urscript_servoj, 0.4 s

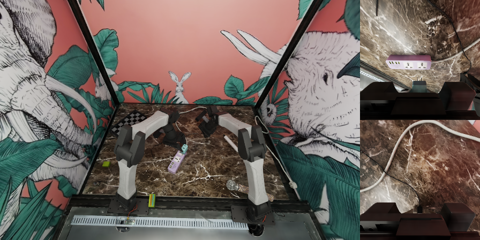R joints 21 132 105 -41 -13 -31, 458 -110 16, 25 34 -91, 81 -58 1, 37. L joints -25 114 93 -71 23 -89, 288 50 116, -20 -34 -92, 90 -44 -4, 38. Camera -134 48 852, 65 4 -76, 7 -100 1
servoj([0.3713, 2.3077, 1.8260, -0.7145, -0.2246, -0.5393]) # right
rq_move(126) # right
servoj([-0.4409, 1.9967, 1.6266, -1.2453, 0.4031, -1.5595]) # left
rq_move(124) # left

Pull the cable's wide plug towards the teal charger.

rq_move(127) # right
servoj([-0.4292, 1.9786, 1.6165, -1.2353, 0.3815, -1.5504]) # left
rq_move(255) # left
